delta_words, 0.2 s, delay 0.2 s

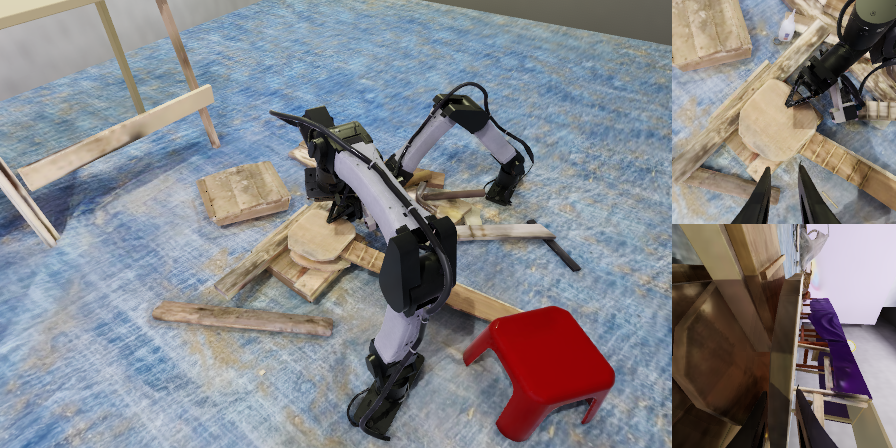R -12 749 761, -65 19 -74, -15 -98 -13, 21. L -18 578 671, -5 87 50, 99 -1 12, 21. Camera 844, 0 70 71, 100 0 0

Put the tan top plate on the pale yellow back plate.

R up 8 tipleft 1 open 11 L right 0 open 1
